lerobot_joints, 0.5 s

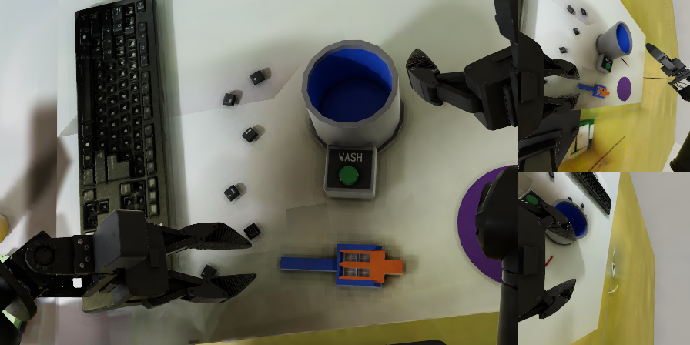R joints 7 -7 -19 -116 10 46 43, 486 -326 146, 78 24 -58, 27 -96 -3, 92. L joints -5 36 -47 -118 -2 36 -41, 268 -43 77, 5 -74 -67, -100 -8 1, 33. Camera 117 -222 849, 31 18 -93, -9 -97 -22
{"right_j1.pos": 7.0, "right_j2.pos": -6.9, "right_j3.pos": -18.5, "right_j4.pos": -116.3, "right_j5.pos": 10.4, "right_j6.pos": 46.3, "right_j7.pos": 42.8, "right_grip.pos": 100, "left_j1.pos": -4.9, "left_j2.pos": 36.4, "left_j3.pos": -46.6, "left_j4.pos": -118.1, "left_j5.pos": -1.5, "left_j6.pos": 36.2, "left_j7.pos": -40.8, "left_grip.pos": 36}

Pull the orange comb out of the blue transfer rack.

{"right_j1.pos": 7.0, "right_j2.pos": -6.9, "right_j3.pos": -18.5, "right_j4.pos": -116.3, "right_j5.pos": 10.4, "right_j6.pos": 46.3, "right_j7.pos": 42.8, "right_grip.pos": 100, "left_j1.pos": -16.6, "left_j2.pos": 27.4, "left_j3.pos": -55.5, "left_j4.pos": -95.0, "left_j5.pos": -3.9, "left_j6.pos": 17.7, "left_j7.pos": -49.5, "left_grip.pos": 34}
